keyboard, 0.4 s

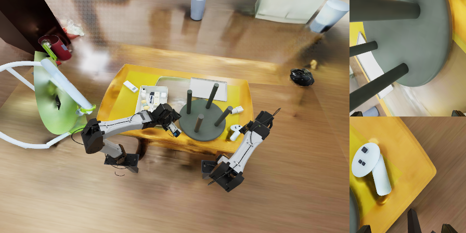R 443 797 317, 36 91 22, 55 -1 -84, 64. L 20 824 427, 60 71 35, -62 70 -36, 79. Camera 1433, 2 88 48, 100 -2 0

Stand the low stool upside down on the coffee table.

L> a4 f8 s3 k1 j2
